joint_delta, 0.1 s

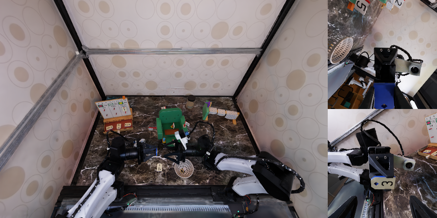R joints 48 79 26 52 -41 29, 161 43 209, 1 100 -1, 86 -1 -50, 75. L joints -16 42 16 9 63 -106, 167 105 201, 19 -97 -12, 52 -1 85, 29. Camera -123 63 884, 64 -1 -77, -1 -100 1

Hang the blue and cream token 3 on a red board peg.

R500500500500500500501 L500500508507510507471
